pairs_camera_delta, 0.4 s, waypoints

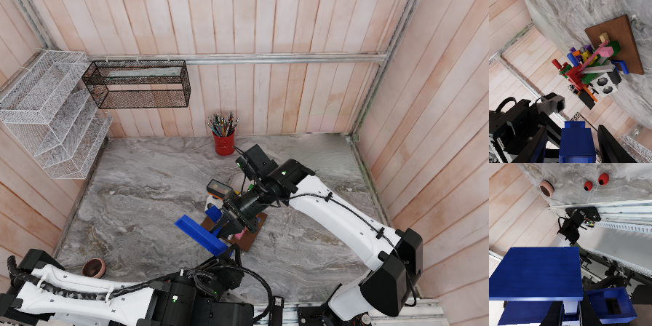R -67 163 624, -76 61 20, 64 76 12, 13. L -40 213 614, 28 -37 89, -72 53 45, 50. Camera 858, -1 -63 -77

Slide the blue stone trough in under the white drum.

R: position x=+0 y=+0 z=+0 grip=-13 | L: position x=-3 y=+0 z=+3 rotation rx=-0.8 ry=+0.0 rz=+0.1 grip=-1
